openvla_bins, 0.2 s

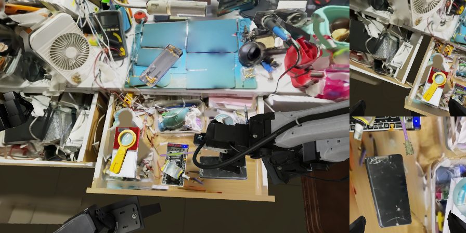R 155 109 700, -13 29 95, 17 -93 31, 91. L -358 -5 478, -2 -13 99, 95 -30 -2, 92. Camera 702, -13 -32 -94

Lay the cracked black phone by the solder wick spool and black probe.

128 145 133 127 125 118 255 128 128 128 128 128 128 255
